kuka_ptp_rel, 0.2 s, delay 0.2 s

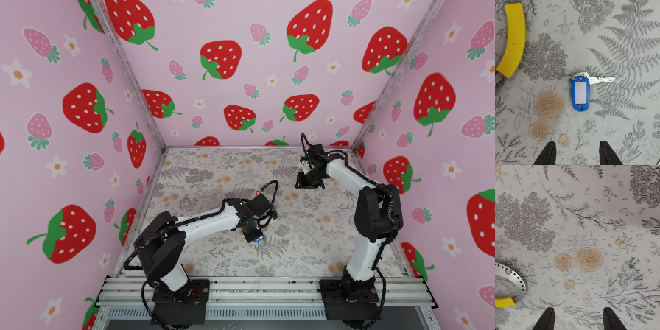R joints 12 110 86 -52 -12 7, 402 -184 103, 19 25 -95, 13 -96 -23, 38. L joints -53 93 61 -45 3 13, 193 37 82, 9 -22 -97, -91 -41 0, 33. Camera -112 61 888, 63 0 -77, 0 -100 0

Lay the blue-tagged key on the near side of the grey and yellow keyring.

END
